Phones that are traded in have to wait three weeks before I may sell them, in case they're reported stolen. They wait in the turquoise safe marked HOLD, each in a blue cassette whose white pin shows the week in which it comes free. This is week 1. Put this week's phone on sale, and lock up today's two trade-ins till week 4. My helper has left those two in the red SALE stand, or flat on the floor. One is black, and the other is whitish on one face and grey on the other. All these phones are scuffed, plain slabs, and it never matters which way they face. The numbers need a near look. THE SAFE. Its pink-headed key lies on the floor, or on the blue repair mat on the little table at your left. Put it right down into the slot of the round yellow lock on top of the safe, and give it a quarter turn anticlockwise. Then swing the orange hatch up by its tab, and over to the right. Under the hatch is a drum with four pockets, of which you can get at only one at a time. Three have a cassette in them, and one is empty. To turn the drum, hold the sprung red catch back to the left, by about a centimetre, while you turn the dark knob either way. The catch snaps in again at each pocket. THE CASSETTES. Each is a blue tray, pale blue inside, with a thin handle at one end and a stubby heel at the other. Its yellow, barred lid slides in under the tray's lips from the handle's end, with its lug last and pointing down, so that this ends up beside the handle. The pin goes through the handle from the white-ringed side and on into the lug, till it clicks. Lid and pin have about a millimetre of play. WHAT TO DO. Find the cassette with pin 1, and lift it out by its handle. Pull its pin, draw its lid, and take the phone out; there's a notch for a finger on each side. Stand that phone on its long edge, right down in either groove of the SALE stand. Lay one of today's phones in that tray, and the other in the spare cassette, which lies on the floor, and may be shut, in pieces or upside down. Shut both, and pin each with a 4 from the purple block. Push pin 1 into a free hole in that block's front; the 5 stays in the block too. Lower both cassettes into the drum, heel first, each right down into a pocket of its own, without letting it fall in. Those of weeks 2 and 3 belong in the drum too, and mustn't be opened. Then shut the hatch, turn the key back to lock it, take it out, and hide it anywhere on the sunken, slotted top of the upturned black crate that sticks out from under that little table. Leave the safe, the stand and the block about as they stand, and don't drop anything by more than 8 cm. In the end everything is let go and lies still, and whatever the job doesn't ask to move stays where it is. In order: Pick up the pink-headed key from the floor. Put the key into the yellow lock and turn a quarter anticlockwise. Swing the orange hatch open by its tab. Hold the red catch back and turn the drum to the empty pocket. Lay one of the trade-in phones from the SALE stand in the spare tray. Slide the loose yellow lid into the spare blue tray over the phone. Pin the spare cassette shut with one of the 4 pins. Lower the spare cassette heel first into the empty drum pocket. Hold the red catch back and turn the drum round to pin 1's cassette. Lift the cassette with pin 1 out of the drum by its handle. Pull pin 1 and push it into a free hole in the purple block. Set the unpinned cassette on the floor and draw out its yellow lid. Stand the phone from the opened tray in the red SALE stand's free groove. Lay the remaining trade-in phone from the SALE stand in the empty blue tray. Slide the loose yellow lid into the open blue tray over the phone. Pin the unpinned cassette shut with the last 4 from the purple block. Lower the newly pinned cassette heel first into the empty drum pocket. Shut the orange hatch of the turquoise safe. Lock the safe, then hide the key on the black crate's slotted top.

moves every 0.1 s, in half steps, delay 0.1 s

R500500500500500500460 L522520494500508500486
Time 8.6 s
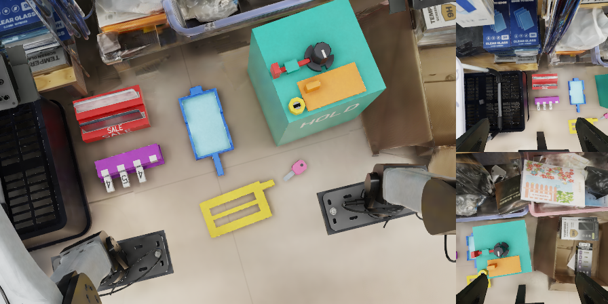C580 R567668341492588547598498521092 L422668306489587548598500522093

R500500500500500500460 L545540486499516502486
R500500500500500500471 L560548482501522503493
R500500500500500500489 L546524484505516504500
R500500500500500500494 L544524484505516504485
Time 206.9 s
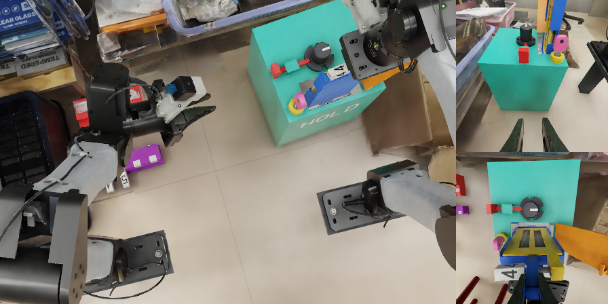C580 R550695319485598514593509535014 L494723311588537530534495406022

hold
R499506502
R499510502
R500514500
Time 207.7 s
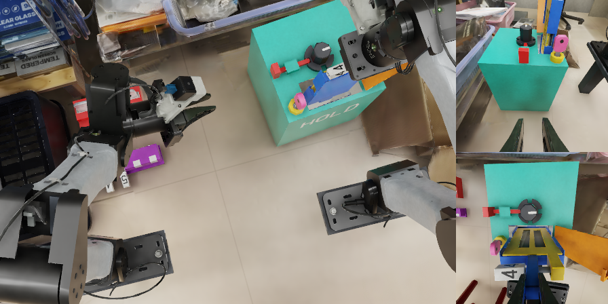C580 R550697320486598515593508535014 L494723311588537530534495406022

R509514499
R510514502
R513514501
R513514501
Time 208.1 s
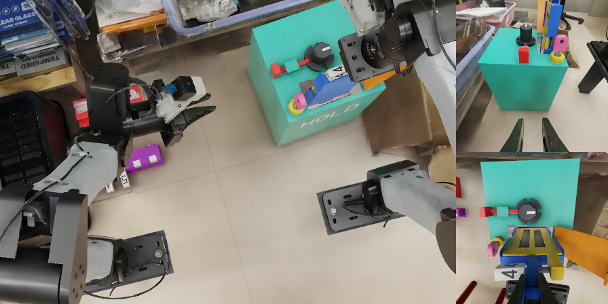C580 R551699320486598515594508534014 L494723311588537530534495406022

R511512500
R504516500501498498490
R500520500
R500522500500500496490
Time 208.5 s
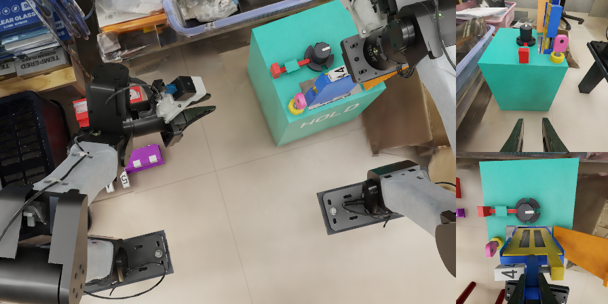C580 R552699320485598516593508535014 L494723311588537530534495406022

R500500500500500500490
R500500500
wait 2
R501490503
R502482501
R503468499502500501490
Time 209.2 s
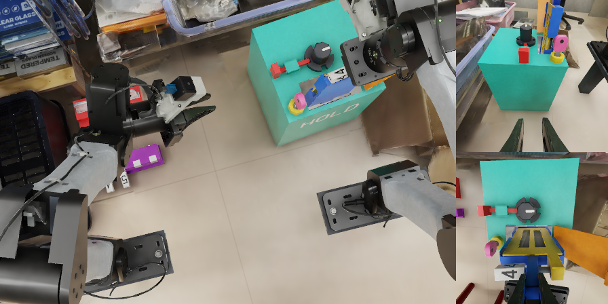C580 R551699319486597517593508535014 L494723311588537530534495406022

R503454499
R504446495506500502490
R502446494507500503490
R502444496509500504490
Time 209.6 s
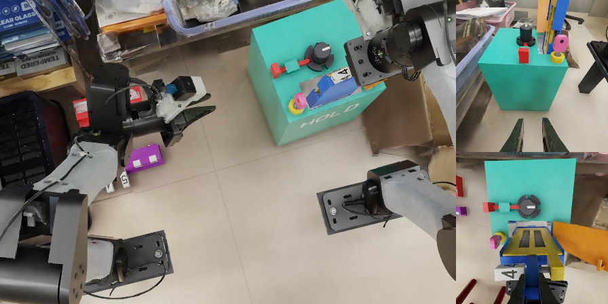C580 R552694318486597517593508535014 L494723311588537530534495406022

R502440494511500505490
R502438494511500505490
R502440494510500506490
R502440494510500506490
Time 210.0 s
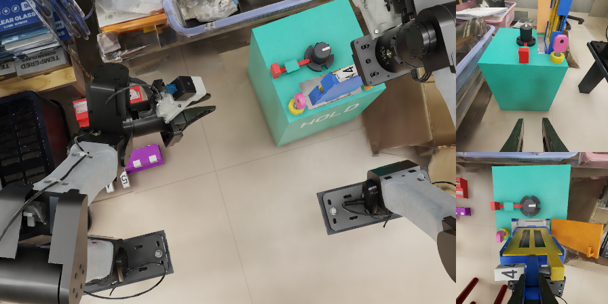C580 R552687316485597520593507535014 L494723311588537530534495406022

R503442493510498506490
R500456496508498506490
R498470499507498505490
R496482498502496505490
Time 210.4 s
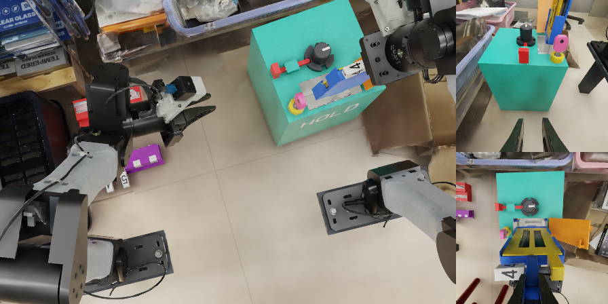C580 R553681315484596523594507535014 L494723311588537530534495406022

R496484498
R496484500502496505490
R495484502504496506490
R495490502
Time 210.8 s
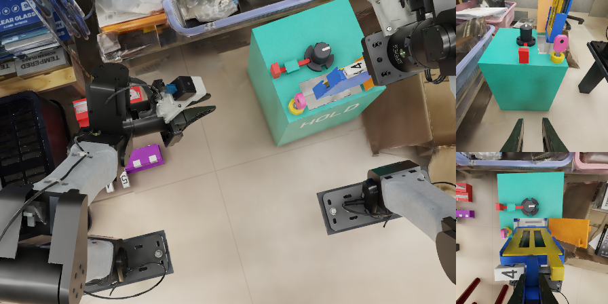C580 R553680315484596524593507535014 L494723311588537530534495406022

R496496498
hold
hold
hold
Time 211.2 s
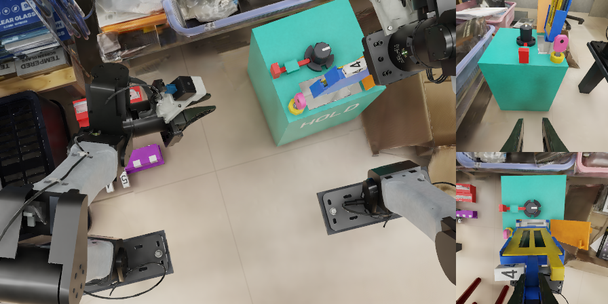C580 R553679315482595524593509536014 L494723311588537530534495406022

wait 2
R500508506497502497490
R497516512493502495490
R495524517490502494490
R493528521488502493490
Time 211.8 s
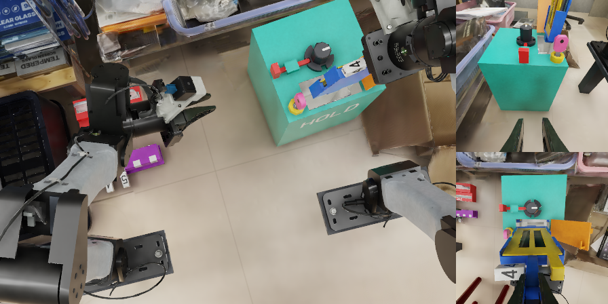C580 R553680316482596523593509536014 L494723311588537530534495406022

R493530521488502493490
R493532521490502492490
R497536518492502492490
R496542514494502493490
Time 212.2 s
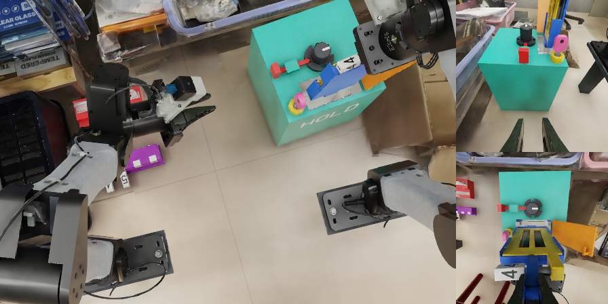C580 R551683319483597518593510536014 L494723311588537530534495406022

R500550504494502493490
R501556498492502492490
R502550494492502492490
R503536493494502493490
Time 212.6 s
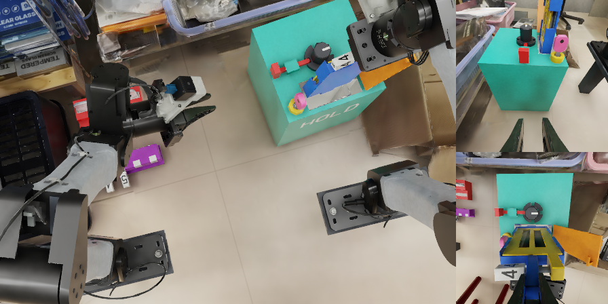C580 R550687321483597517593510537014 L494723311588537530534495406022

R503532493496504494490
R504532495498504495490
R505536493496502494490
R503536493496502494490
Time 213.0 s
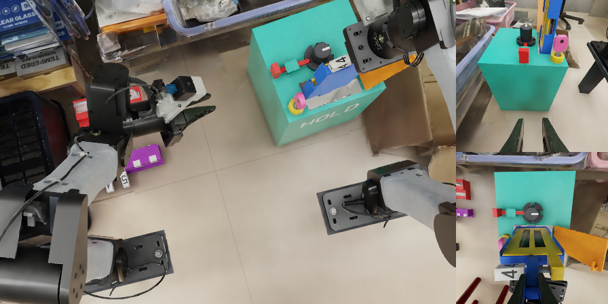C580 R550690321483597516593510536014 L494723311588537530534495406022

R503532493496502494490
R503526493498502495490
R506522492498502495490
R506520492498502495490
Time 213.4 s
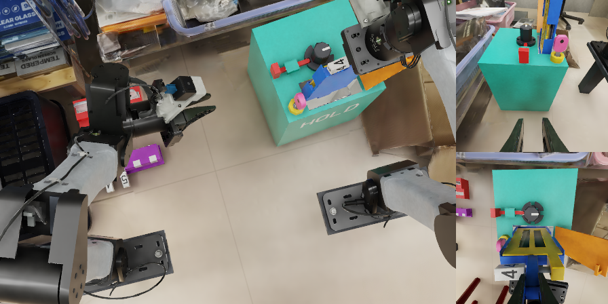C580 R550692321483597516593510536014 L494723311588537530534495406022

R506518492498502495490
R505520493498502495490
R505520493498502495490
R505514493498502495490
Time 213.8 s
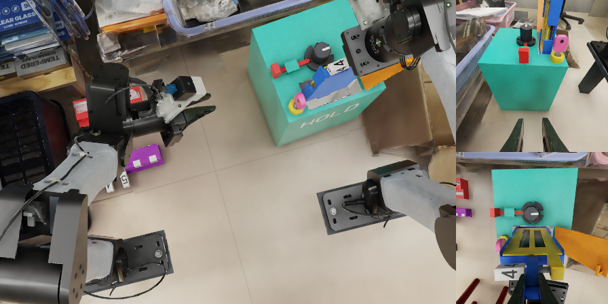C580 R550693321484597516593510536014 L494723311588537530534495406022

R503508497
hold
hold
R500506500
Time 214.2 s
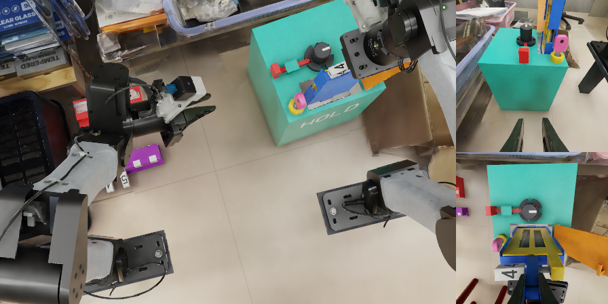C580 R550695320486598515593508535014 L494723311588537530534495406022

R498512499
R499514497
R499514497
R501516498498500499490
